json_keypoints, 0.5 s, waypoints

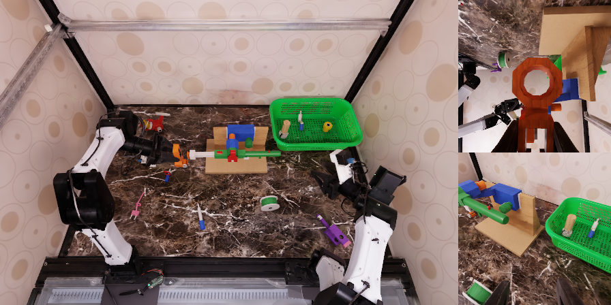R 273 -305 235, 77 53 -36, 56 -83 -2, 43. L 353 174 191, 4 -85 -52, 100 2 5, 30. Camera -89 -15 912, 53 0 -85, 0 -100 0
{"right": {"points": [180.2, -367.8, 277.7, 254.9, -278.4, 235.1, 290.2, -330.8, 233.9]}, "left": {"points": [347.8, 276.5, 254.1, 377.8, 174.9, 192.6, 328.1, 173.8, 190.2]}}

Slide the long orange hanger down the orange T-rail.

{"right": {"points": [180.2, -368.0, 277.6, 254.7, -278.2, 235.2, 290.4, -331.0, 233.9]}, "left": {"points": [339.7, 259.2, 261.7, 352.8, 155.4, 202.1, 332.8, 154.8, 202.0]}}
